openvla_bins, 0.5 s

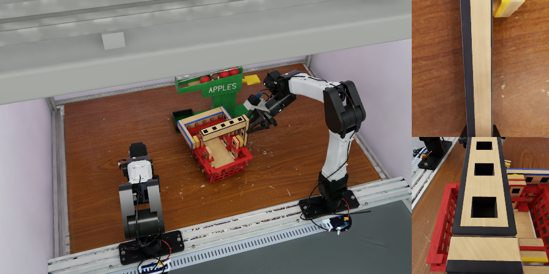R 144 -33 1376, -78 62 11, -44 -66 61, 31. L -204 199 1353, -4 47 88, 99 -10 10, 15. Camera 1164, 1 -67 -74

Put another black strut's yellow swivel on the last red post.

128 128 128 128 128 128 0 128 121 108 121 128 127 0
